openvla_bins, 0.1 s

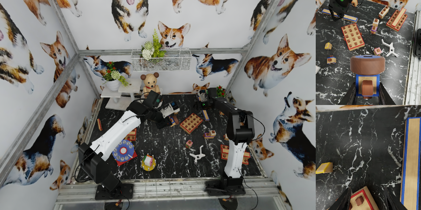R 305 13 1041, -30 14 95, 95 0 30, 52. L 62 91 728, 65 33 69, 33 69 -65, 31. Camera 884, 0 -65 -76

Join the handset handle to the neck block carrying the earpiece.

135 127 133 133 134 128 142 128 128 128 128 128 128 0
